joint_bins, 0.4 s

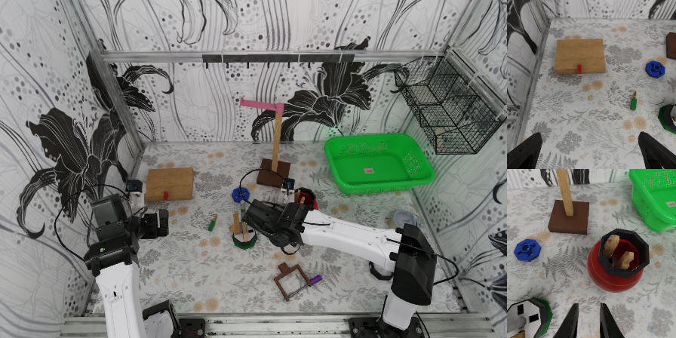R joints 61 102 85 -57 47 67, 290 -28 185, 74 -18 -65, -22 -98 2, 22. L joints 22 48 54 -51 17 15, 245 357 240, 74 0 -67, 0 -100 0, 91. Camera -143 68 919, 63 0 -78, -1 -100 0

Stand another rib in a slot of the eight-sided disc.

119 124 121 131 128 128 64 128 128 128 128 128 128 253
